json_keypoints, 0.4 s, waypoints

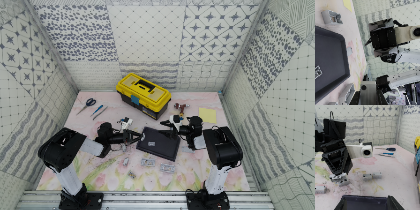R 327 -85 158, 16 99 -1, 99 -16 -2, 48. L 285 30 129, 13 -99 -8, -19 -10 98, 20. Camera -109 -63 886, 63 0 -77, 0 -100 0
{"right": {"points": [307.6, -203.8, 159.2, 293.6, -79.9, 158.7, 360.5, -90.8, 157.4]}, "left": {"points": [269.4, 148.8, 138.7, 281.6, 28.2, 148.7, 289.1, 32.3, 110.0]}}

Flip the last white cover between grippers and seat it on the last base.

{"right": {"points": [306.5, -204.1, 158.7, 291.1, -80.4, 158.1, 357.9, -90.5, 156.9]}, "left": {"points": [271.3, 157.8, 143.2, 249.5, 39.7, 130.6, 261.7, 43.3, 106.1]}}
